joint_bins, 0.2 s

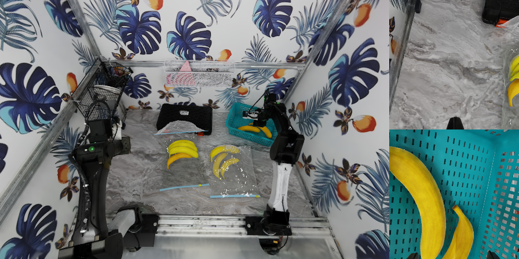R joints -7 140 133 -57 -9 -86, 579 -345 106, 44 11 -89, 89 -18 41, 58. L joints 12 59 73 -64 3 4, 260 351 288, 63 9 -77, 13 -99 0, 0. Camera -122 48 878, 63 -1 -78, 1 -100 2

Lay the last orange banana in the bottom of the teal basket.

128 127 125 130 128 127 160 128 128 128 128 128 128 0
